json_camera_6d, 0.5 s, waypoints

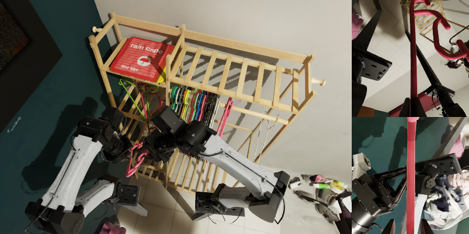R -107 123 665, -69 38 61, 58 80 16, 31. L -184 156 752, 28 52 81, 79 -60 11, 7. Camera 921, 1 -51 -86
{"right": {"position": [-0.107, 0.123, 0.665], "rotation": [0.428, -0.467, 0.774, 0.582, 0.797, 0.160], "gripper": 0.031}, "left": {"position": [-0.184, 0.156, 0.752], "rotation": [-0.544, -0.609, 0.577, 0.792, -0.599, 0.114], "gripper": 0.007}}

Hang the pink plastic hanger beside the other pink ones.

{"right": {"position": [-0.105, 0.123, 0.665], "rotation": [0.426, -0.472, 0.772, 0.582, 0.796, 0.165], "gripper": 0.030}, "left": {"position": [-0.184, 0.156, 0.752], "rotation": [-0.544, -0.609, 0.577, 0.792, -0.600, 0.114], "gripper": 0.000}}
